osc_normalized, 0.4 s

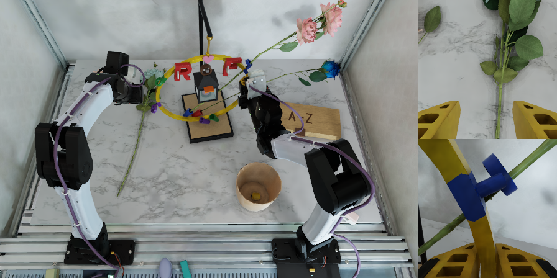R 478 -141 225, 98 19 -2, 19 -97 14, 10. L 489 249 129, 52 -1 -85, -3 -100 -1, 41. Camera -158 -9 950, 50 -1 -87, -1 -100 1

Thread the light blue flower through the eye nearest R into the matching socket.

[0.000, 0.000, 0.000, 0.000, 0.000, 0.000, 1.00, 0.002, -0.001, 0.003, -0.001, -0.001, 0.005, 0.10]
